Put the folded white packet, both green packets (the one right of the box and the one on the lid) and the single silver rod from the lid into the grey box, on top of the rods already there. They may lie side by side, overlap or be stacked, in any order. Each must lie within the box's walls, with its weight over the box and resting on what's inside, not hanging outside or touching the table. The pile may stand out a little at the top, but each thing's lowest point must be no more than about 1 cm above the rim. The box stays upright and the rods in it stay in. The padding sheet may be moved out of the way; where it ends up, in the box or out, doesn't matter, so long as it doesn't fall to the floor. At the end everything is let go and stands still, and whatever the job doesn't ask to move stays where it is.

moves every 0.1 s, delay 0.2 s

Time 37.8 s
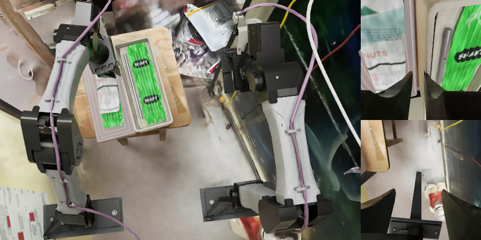C578 R550700320491589545598500519066 L468738335525596515592472527015

L495508498497500499500
L495507498
L495504498
L497501498
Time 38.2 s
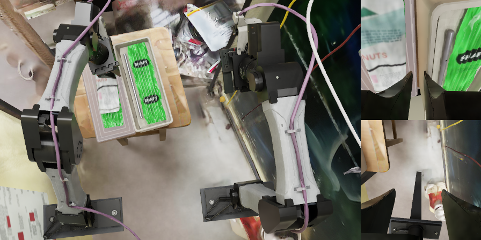C578 R550699320491589545598500519066 L468739335526596514592471528015

L499501498
hold
hold
hold
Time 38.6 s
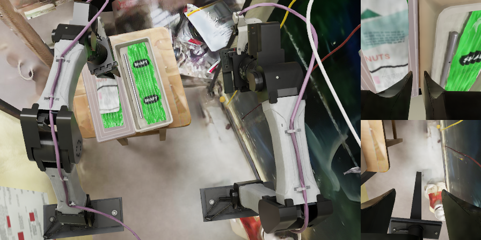C578 R550699320491589545598500519066 L467740335526596513592471528015

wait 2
L502507499499500500485
L505514498500500500485
L507520499
L508521500
L508520501
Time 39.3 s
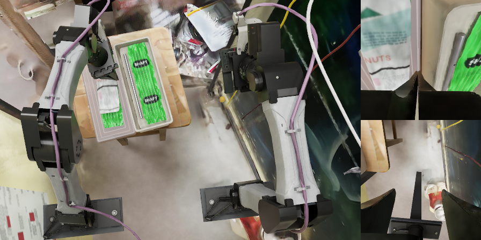C578 R550699320491589545598500519066 L467742334526596512592472528000

L508521502
L508514502
L508507501
L503501501499500508500
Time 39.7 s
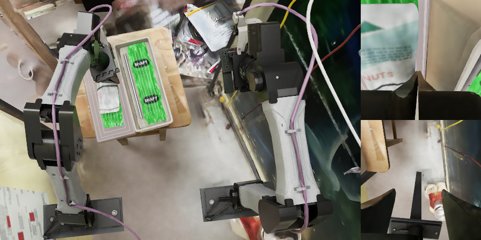C578 R550699320491589545598500519066 L467750334526596512592472528000

L499500501497500515500
L494499502496500521500
L490499506498500524500
L484499507500499521500
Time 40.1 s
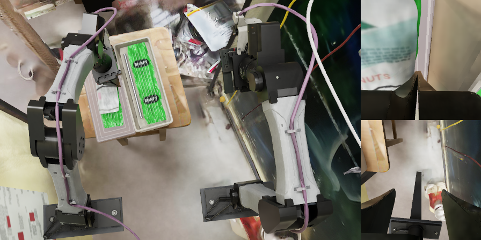C578 R550699320491589545598500519066 L467751332520598507593478528000

L479499506501498518500
L482499506502498513500
L486499507502498510500
L490483508503498508500
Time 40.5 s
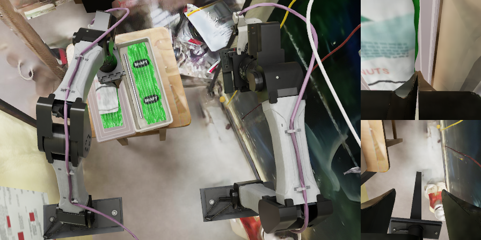C578 R550699320491589545598500519066 L466751331506600503596493527000

L492467509503499508500
L495469512504499506500
L498479516507499504500
L499488512506499503500
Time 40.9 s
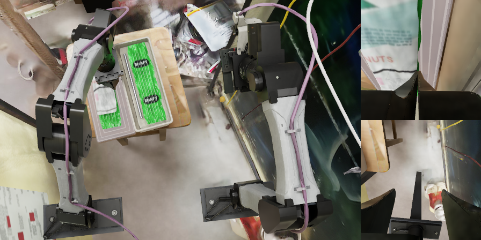C578 R550699320491589545598500519066 L464747329501600500596499527000

L500491509504499502500
L500491509504499502500
L500491509505499502500
L501493508504499502500
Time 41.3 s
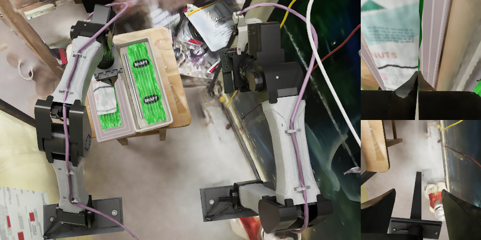C578 R550699320491589545598500519066 L463745330500600501596500527000

L500495504
L500495504
L500497502
L501498501
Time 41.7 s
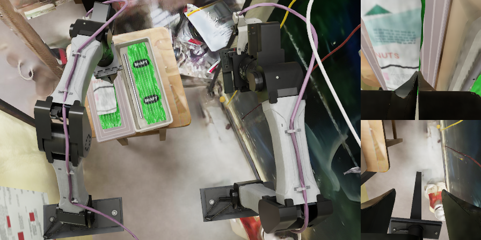C578 R550699320491589545598500519066 L462744332498600503596501528000

L501498500
L501498500
L501498500
L501498500
L501498501
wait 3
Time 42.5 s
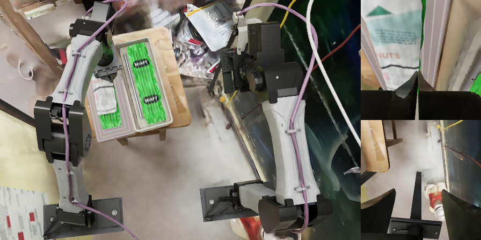C578 R550699320491589545598500519066 L462743333498600504596501529000

hold
L495500499502501500540
L490500498503503500540
L486500495503504501540
L483500493503505501537
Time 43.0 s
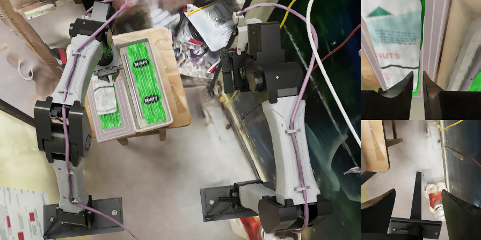C578 R550699320491589545598500519066 L462743333498600505596501529026

L479501493503505501531
L481502494503505500514
L489507493501505500500
L492511493499503500500
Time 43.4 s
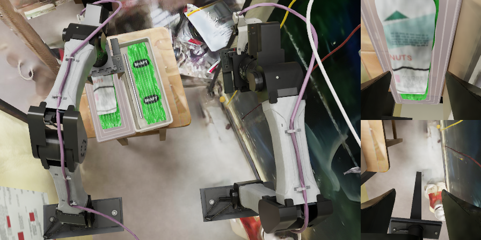C578 R550699320491589545598500519066 L458742333495599511597502526076

L494514493
L495514493
L495515493
L495515494
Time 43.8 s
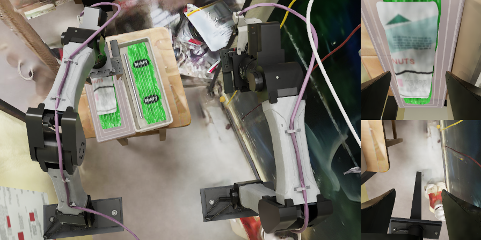C578 R550699320491589545598500519066 L457744333496599513597501523076

L495516493498501499500
L495517493497501499500
L496514492497501499500
L497512492497501499500
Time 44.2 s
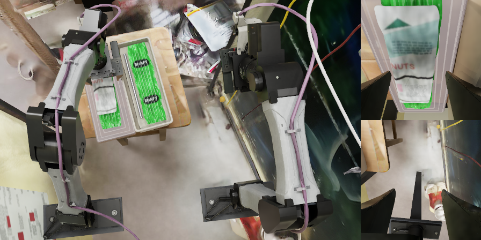C578 R550699320491589545598500519066 L457746333496599514597501523076

L497512492497501499500
L497511492497501499500
L497510493497501499500
L497510493497501499500
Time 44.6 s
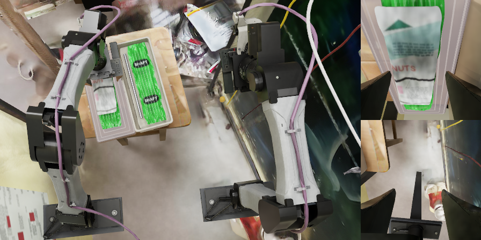C578 R550699320491589545598500519066 L456747333496599514597501523076

L498508494497501499500
L498505496
L498503498
L499503499
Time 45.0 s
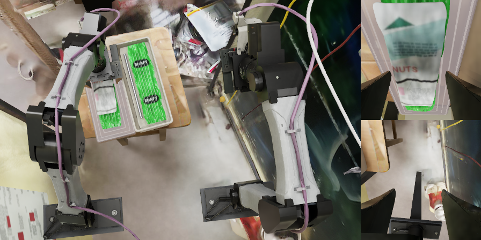C578 R550699320491589545598500519066 L456749332496599512597502523076

L500503499
L500503499
L500503499
L500502499
L500502500
L500502500
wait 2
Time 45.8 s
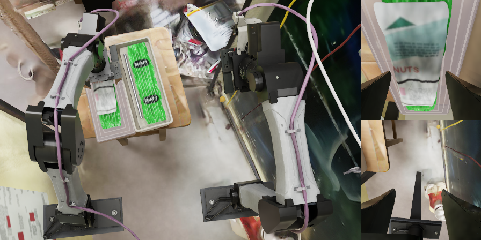C578 R550699320491589545598500519066 L455749331496599511597501522076

hold
hold
L500499500500500500460
L500499500501500500460
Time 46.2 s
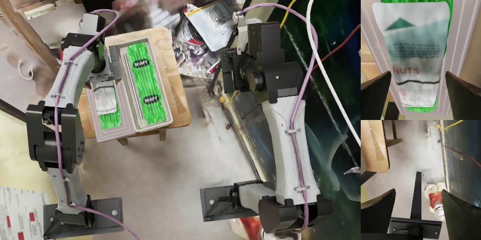C578 R550699320491589545598500519066 L455750331496599511597501522076

L500499501501500500460
L499500500500500500460
L499499500500500500460
L499499500500500500460
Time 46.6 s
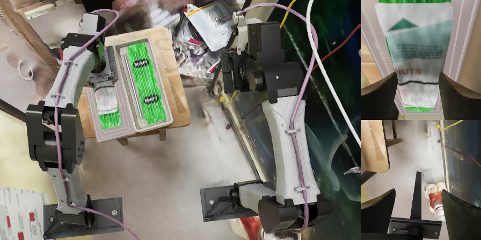C578 R550699320491589545598500519066 L456750331497599511598501522055

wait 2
L500477500
L500455500
L504436506503500500490
L507427513507500500490
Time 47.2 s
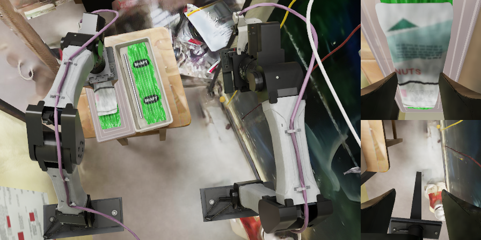C578 R550699320491589545598500519066 L455749330497600509597501522055

L521441512508499500490
L535458509508498500490
L542473504505497500490
L547482501504497500490
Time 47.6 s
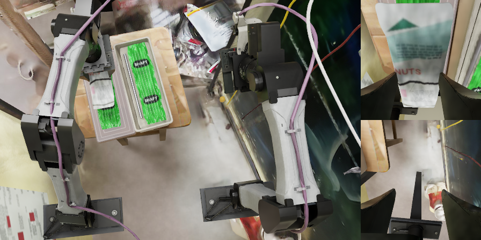C578 R550699320491589545598500519066 L457730331497600508597501523055

L547490503503495501490
L546496501502494501490
L547501501502494501490
L545502500502494501490
